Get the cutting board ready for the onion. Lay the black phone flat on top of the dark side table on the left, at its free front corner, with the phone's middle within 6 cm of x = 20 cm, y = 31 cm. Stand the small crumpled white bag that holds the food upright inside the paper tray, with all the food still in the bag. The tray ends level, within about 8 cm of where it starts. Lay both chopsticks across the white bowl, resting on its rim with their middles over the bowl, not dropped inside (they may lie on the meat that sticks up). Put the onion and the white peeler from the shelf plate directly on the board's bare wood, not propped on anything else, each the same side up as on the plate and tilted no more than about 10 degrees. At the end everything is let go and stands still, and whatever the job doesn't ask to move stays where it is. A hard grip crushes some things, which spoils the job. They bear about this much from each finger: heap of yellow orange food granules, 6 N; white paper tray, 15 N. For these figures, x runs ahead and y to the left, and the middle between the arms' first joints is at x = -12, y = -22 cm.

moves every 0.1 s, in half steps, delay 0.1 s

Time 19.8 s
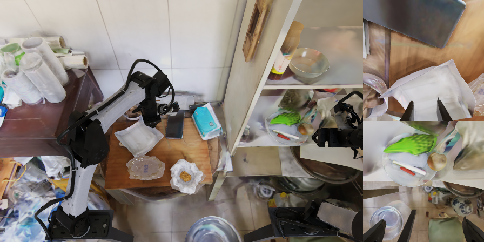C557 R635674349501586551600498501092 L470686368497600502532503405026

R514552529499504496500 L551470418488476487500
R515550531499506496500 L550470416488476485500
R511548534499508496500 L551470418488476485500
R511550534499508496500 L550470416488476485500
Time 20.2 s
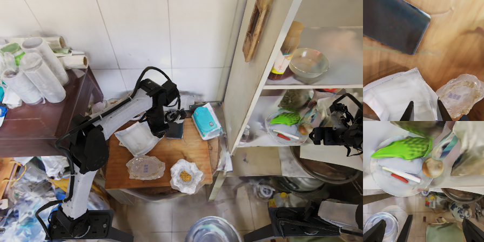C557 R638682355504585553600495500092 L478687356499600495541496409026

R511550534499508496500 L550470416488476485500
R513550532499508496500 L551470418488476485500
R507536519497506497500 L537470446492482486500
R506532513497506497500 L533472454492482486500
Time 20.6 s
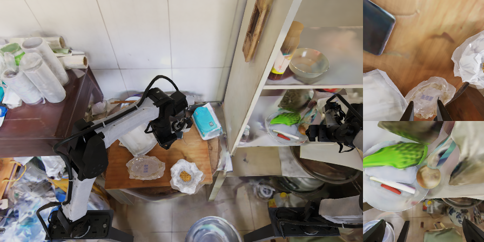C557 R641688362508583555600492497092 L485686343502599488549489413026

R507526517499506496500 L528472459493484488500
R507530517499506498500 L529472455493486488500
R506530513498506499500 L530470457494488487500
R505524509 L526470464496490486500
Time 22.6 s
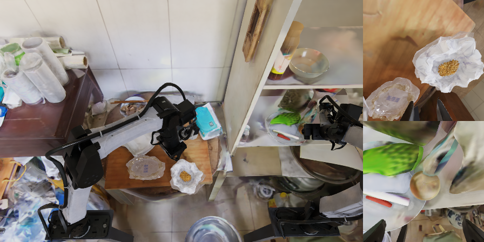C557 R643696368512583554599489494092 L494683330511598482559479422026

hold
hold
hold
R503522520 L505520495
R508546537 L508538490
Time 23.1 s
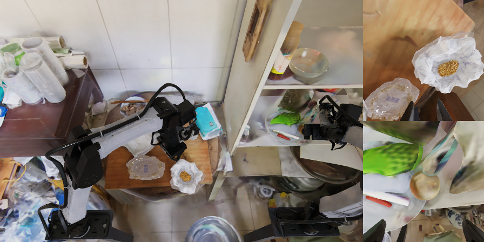C557 R643697369512583555599489494092 L494683330512598482559479422026

R506550531 L505538488
R508544531 L503534489
R512528536 L504534493
R512526538 L502534493
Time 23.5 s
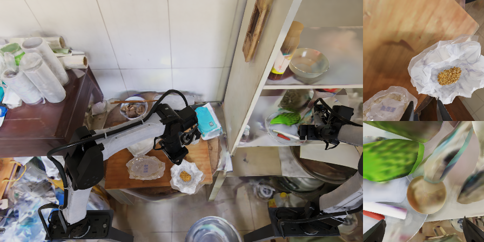C557 R644706374512584554599490495092 L496689328512598483558479422026

R509524527 L500530494
R507518525 L499528496
R506512523 L499528496
R506510521 L499526496
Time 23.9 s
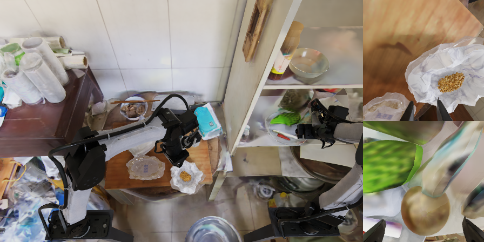C557 R645711377512584554599490495092 L497693328513598483558479422026

R507508519 L499524496
R507506517 L499524496
R507506517 L497526497
R505506517 L497526497
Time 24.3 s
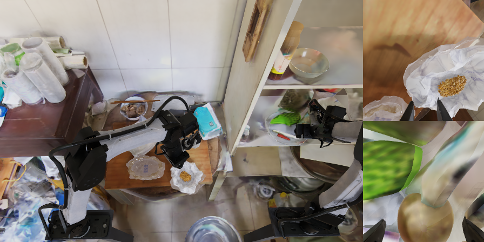C557 R645714379512584554599490495092 L497694327513598483558479422026

R504506515 L497526497
R504500514 L497522497497500505500
R505496511 L498518499497500505500
R505492509 L498518499497500505500
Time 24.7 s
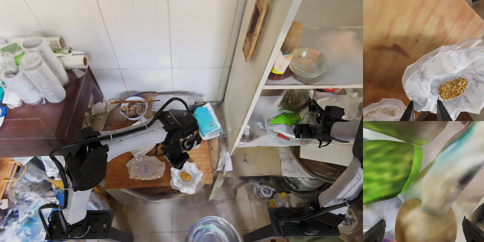C557 R645716380512584554599490495092 L497695327513598483558479422026

R504494507 L498518499
R504494507 L498518499
R504494507 L498518499
R503496505 L498518499
R503498503 L498512501
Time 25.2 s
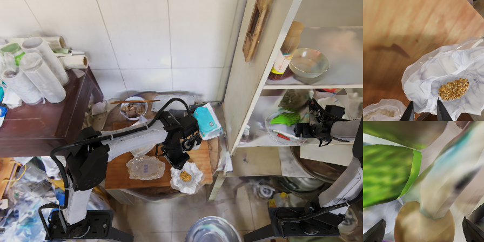C557 R646715381512583554599489494092 L497696327512598483559479422026

L498506501
hold
hold
hold
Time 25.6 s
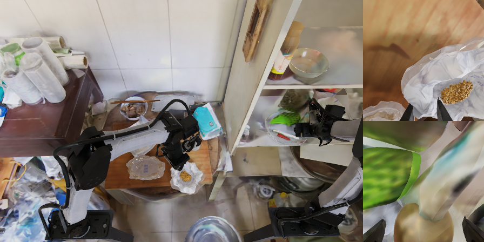C557 R646715382512583555599489494092 L497698327511598482559479422026

R499500498500502500462 L501500502500500500474
R500500500500502500462 L501500502500500500474
R499500498500502500482 L501500502500500500493
R499502498500500500490
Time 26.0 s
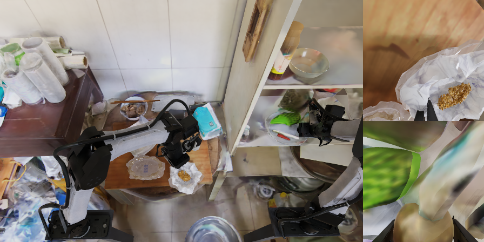C557 R646715382512583554599489494064 L497698326511598482559479422002

R500500500500500500490
R499500498500500500490
R499480498 L501480502
R499458498 L501464502
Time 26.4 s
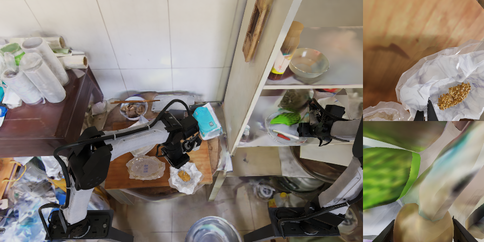C557 R646715382512583554599490494064 L497698326511598482559479422003

R499432490 L503434505
R498408486505500497490 L506412507
R502394493513500494490 L508412508505500495498
R503394495515500494490 L508422508504500493498
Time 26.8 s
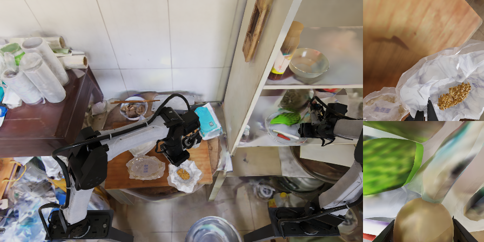C557 R645710377511586550599491494064 L496689326509598480559479422003

R504424499512500497490 L504448507505500495498
R503448505510500497490 L503466505505500495498
R505464509510498497490 L501478504
R503466510510498497490 L501480502
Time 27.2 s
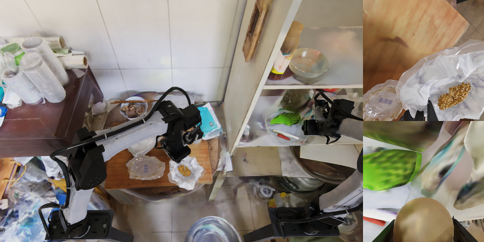C557 R644703376512585551599490494064 L497684327510598481559479422003

R503466510510498497490 L501480504
R503466510510498497490 L501480504
R502468508508498498490 L501482504
R502478506506498498490 L499484502
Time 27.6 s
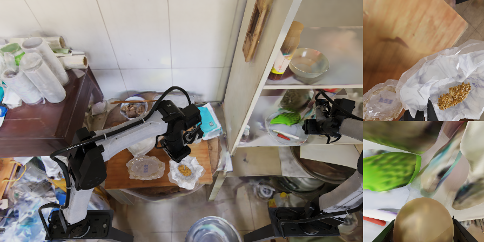C557 R644701377512584553599489494064 L497683327510598481559479422003

R501488504 L499486502
L499486502
L501488502
L500490500
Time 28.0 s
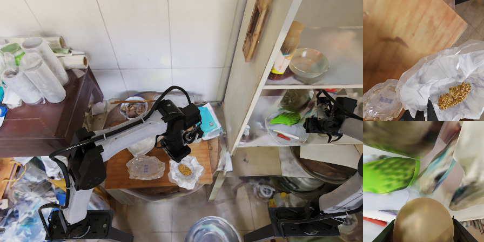C557 R645699377513583554599489494064 L497682327511598481559479422003

L500494500
L498500501
hold
hold
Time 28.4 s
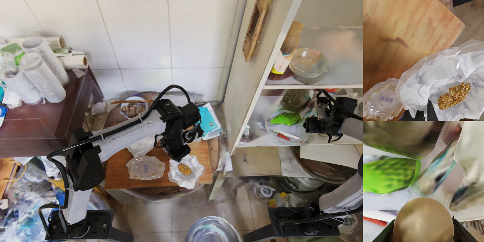C557 R645698377512583555599489494064 L497681327512598482559479422003

hold
hold
R480496479501496502490 L488502507500496500498
R461492455499490504490 L477500516500494500498
R452496445499488504490 L472502518498494501498
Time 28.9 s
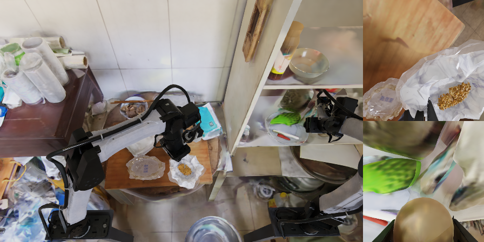C557 R644697377512582556599489495064 L497681327512598483559479422003

R438510432494484508490 L463508524499492502498
R432520425492482508490 L459512525497492503498
R427520420490482511490 L457512526497494503498
R424516425492480510490 L458510528499494502498
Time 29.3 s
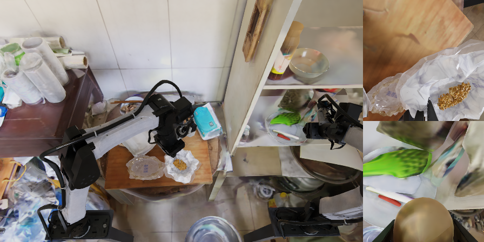C557 R637693367507582557600491500064 L492680331513598483564479426003

R422516426494478510490 L459510525498494501498
R422518426494478510490 L459510525498494501498
R418520427492478510490 L460510527498494501498
R417520431492478510490 L460512529498494501498
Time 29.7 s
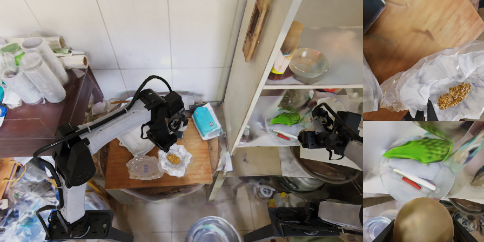C557 R627690357499581558599495510064 L486680336514598484568479429003

R416522434492478508490 L460512527498496501498
R415524438492478508490 L459512525498496501498
R412528443489478507490 L459510525498496501498
R415530444489480507490 L461510525498494501498
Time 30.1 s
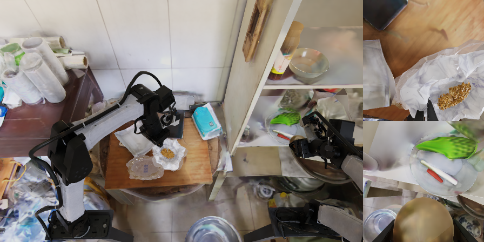C557 R614688349489581558597496523064 L479680341514598484571479433003

R414532449487480506490 L459510525498494501498
R417534452486482504490 L459512525498494501498
R422534457488486501490 L459512524498496501498
R427538458487488499490 L459512524498496501498
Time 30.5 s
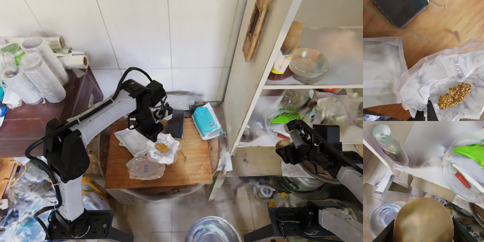C557 R598687343477580556592499539064 L473679347516598486575479437003

R429538461487490497490 L459510524498496501498
R431538465486490495490 L459510524496494501498
R432538469488490495490 L459510525497494503498
R433536473490490494490 L460510527498494501498
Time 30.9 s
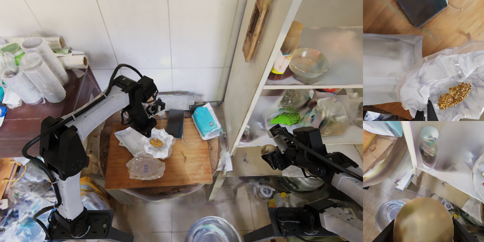C557 R583687338469580551586501552064 L467679351517598487578479441003

R433534474490490494490 L463510531498496501498
R432530479492490494490 L463510531498496501498
R428524486494490493490 L464510535498496501498
R425514491498490494490 L463516533496494501498
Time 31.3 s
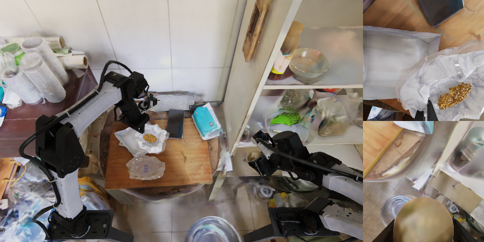C557 R570690333463582543578502562064 L460678356517598488580479444003

R422510496501490496490 L464520535496494501498
R422512496501490496490 L464526535494494502498
R422514496498490494490 L465530532492494502498
R421516498498490494490 L467532530492496502498
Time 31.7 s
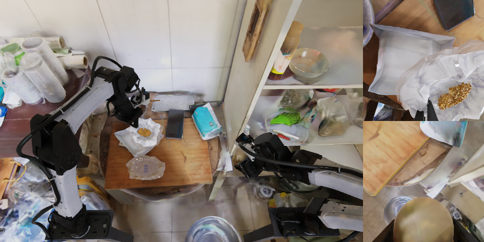C557 R555691331459582539571502571064 L454677361519598491583479449003

R419516499500488494490 L468534529492496502498
R419518499500488494490 L470534529492496502498
R419518499500488494490 L474540526492498502498
R417520499501488496490 L479546520492498502498
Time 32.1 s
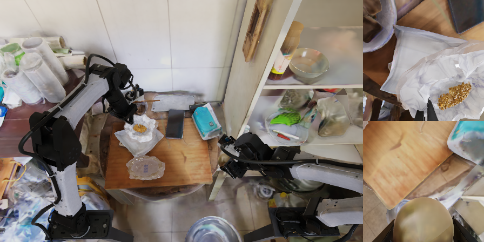C557 R541691330455583534563502577064 L449677365519598491585479452003

R417520499501486496490 L482550517492498502498
R417524499500486494490 L485558514492500502498
R417526498500484494490 L489566511492500502498
R420526495501484496490 L490572503490502503498
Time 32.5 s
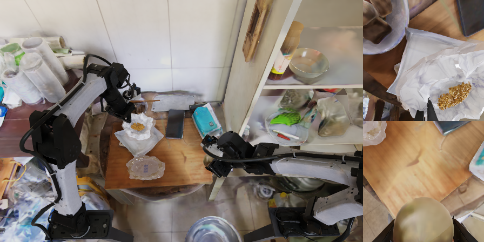C557 R527691331453582531557502582064 L447679368519598493586479454003

R434538493501486496490 L493576498488502503498
R445548494500488494490 L493574496488502503498
R467546492500490492490 L495564495488502503498
R479552491498492492490 L494564493488502503498
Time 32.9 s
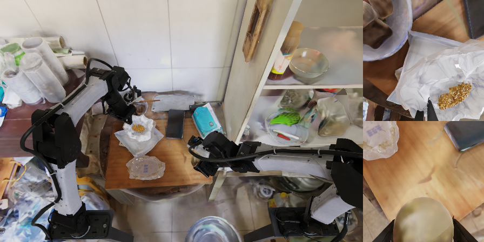C557 R516694332451582529551501586064 L446684369519598493586480454003

R481552493499494496490 L495562495490502503498
R481556493499496496490 L494564493488502503498
R491552490498496492490 L494556493488502503498
R498550486498496492490 L495554495488502503498
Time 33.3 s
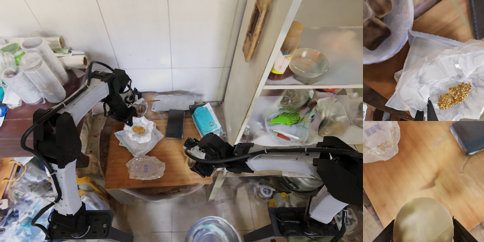C557 R513697332449582528550501587064 L446687369519598493586480454003

R499548488498498492490 L495554495490502501498
R501552487498498492490 L494556493490502501498
R505560486495498491490 L494556491488500501498
R507560486495498491490 L496552493488500501498
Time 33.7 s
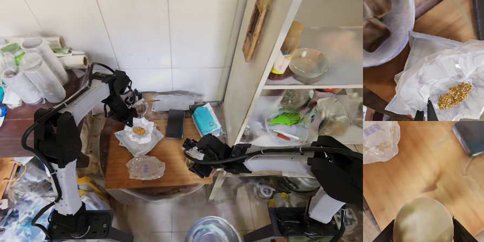C557 R512699333448581529550501587064 L446689369519598493586480454003

R510562483495498489490 L496552493490502501498
R512558482495498489490 L496550493490502501498
R514554482495498489490 L495548491488502503498
R516550481495498489490 L496544493488500501498
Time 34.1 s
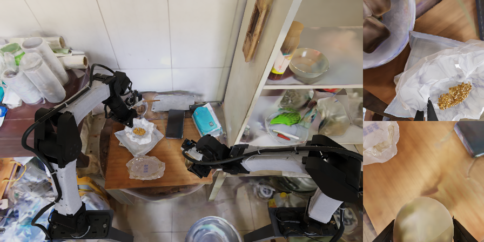C557 R511701333448581529549501587064 L446690369519598493586480454003

R516548481497498488490 L496544493490500501498
R516550481497498488490 L496542493490500503498
R516544483497498488490 L496542493490500501498
R512528491498500492490 L496536493490500501498
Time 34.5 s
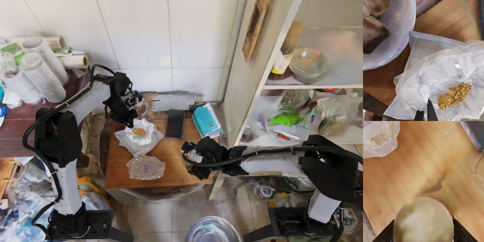C557 R511704332450582527549501587064 L446692369519598492586480454003

R506510498 L497522497494500500498
L502508499
hold
hold
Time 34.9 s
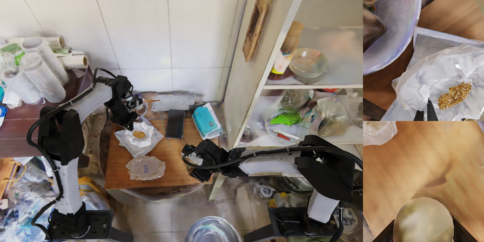C557 R512707331451583526548501588064 L445695368518598488587479455003

hold
hold
R501500502500500500522 L502500499500502500518
R501498502500500500522 L502500499500502500518
R501500502500500500515 L502500499500500500513
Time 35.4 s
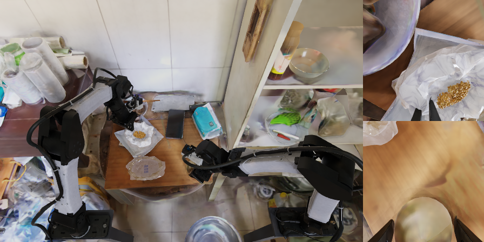C557 R512707331451583526548501588078 L445695368518598488586479454013

hold
hold
hold
R513480494 L498492501
R525462487 L496482501
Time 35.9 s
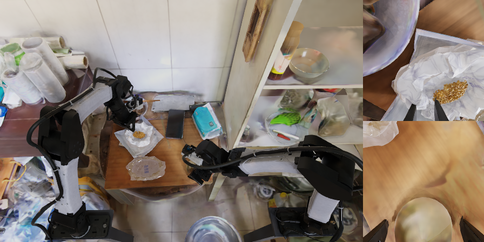C557 R512707331451583526548501588086 L445695368518598488586479454020

R543442484 L495470503
R548422487503500503500 L494456508
R561430494501498502500 L495452514
R572450497499496498500 L493454514
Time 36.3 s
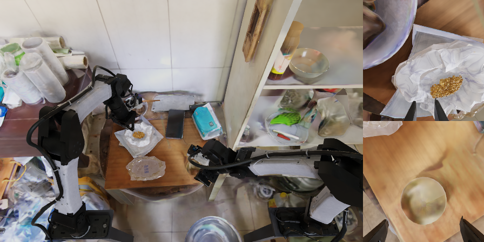C557 R519700327454585525548500588086 L445692367518598487586478455020

R584470504497496497500 L497462513506498498500
R586478504495494495500 L502466514508498500500
R581480501495492497500 L505470511508496500500
R579480500495490497500 L515468510511494501500
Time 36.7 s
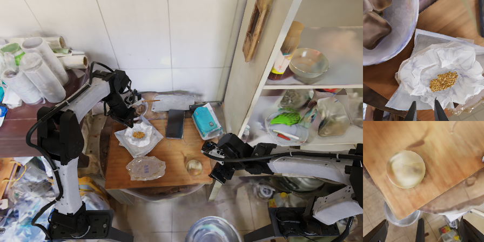C557 R534696329458588524549499587086 L445689369518598488586478455020

R581480499495488497500 L523468510513490501500
R579482500495488497500 L530464511517488502500
R577484502498488499500 L537462513521486503500
R577486500497486497500 L538458511521484503500
